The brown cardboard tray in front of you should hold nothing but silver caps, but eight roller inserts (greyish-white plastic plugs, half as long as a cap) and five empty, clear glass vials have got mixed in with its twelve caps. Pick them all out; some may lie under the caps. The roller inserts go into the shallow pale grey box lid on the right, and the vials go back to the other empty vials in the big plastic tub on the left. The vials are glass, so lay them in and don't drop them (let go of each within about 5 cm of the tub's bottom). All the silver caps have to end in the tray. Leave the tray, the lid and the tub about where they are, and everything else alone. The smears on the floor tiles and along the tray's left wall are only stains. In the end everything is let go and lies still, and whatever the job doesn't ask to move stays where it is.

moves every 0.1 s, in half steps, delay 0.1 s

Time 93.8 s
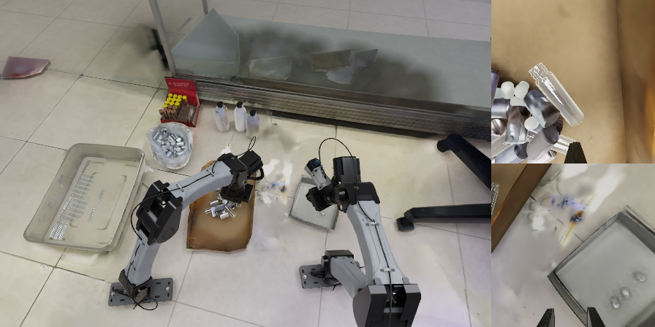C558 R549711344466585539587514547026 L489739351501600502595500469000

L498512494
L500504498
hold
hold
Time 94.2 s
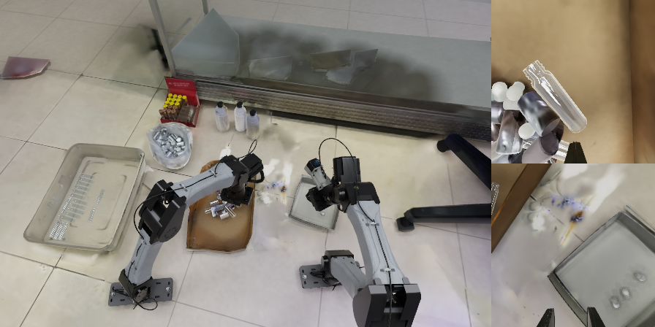C558 R549711344466585539587514547026 L489741350499600500595501468000

L496508496
L493516492498500502500
L494516494
L502510500
L504506504502500498500
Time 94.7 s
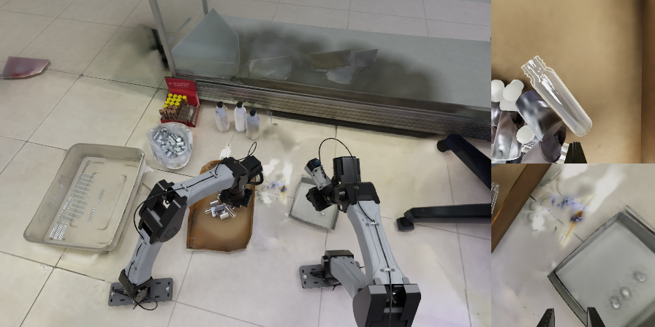C558 R549711344466585539587514547026 L488744349498600499595502468000

L502504506
L496502504
L490502505
L484502507
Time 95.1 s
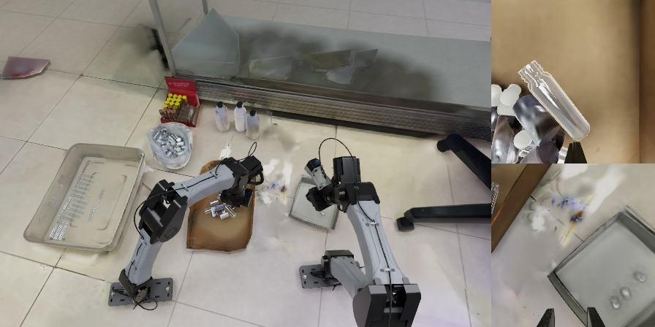C558 R549711344466585539587514547026 L488744350498600500595502468000

L481498509
L481494511
L475494512
L479474511
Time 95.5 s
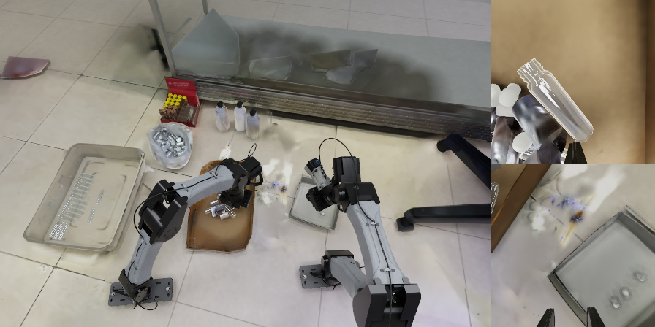C558 R549711344466585539587514547026 L488745349498600499595502467000

L487452511
L497434514504498496500
L507422520508498493500
L511432525511498489500
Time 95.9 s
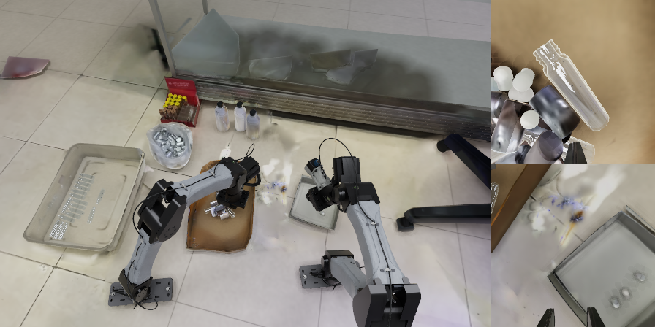C558 R549711344466585539587514547026 L484744348494600496594504467000

L509446523511498489500
L505452520509498491500
L505452520509498491500
L505452520509498491500
